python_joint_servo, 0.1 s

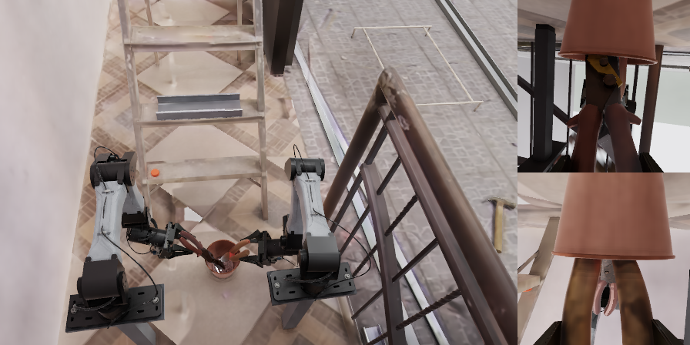R joints -7 187 58 49 -69 99, 217 -98 155, 17 92 -36, -98 17 -4, 62. L joints 0 179 82 -22 68 -64, 244 73 182, -19 -93 -32, 98 -16 -10, 51. Camera -255 4 1310, 55 -14 -82, -14 -99 7
right.servo_j([-0.116, 3.268, 1.017, 0.863, -1.202, 1.725])
right.gripper.move(0.062)
left.servo_j([-0.002, 3.132, 1.431, -0.390, 1.187, -1.125])
left.gripper.move(0.051)

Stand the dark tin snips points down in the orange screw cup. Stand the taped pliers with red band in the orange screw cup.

right.servo_j([-0.099, 3.304, 1.073, 0.892, -1.244, 1.775])
right.gripper.move(0.021)
left.servo_j([-0.009, 3.226, 1.502, -0.441, 1.234, -1.065])
left.gripper.move(0.010)
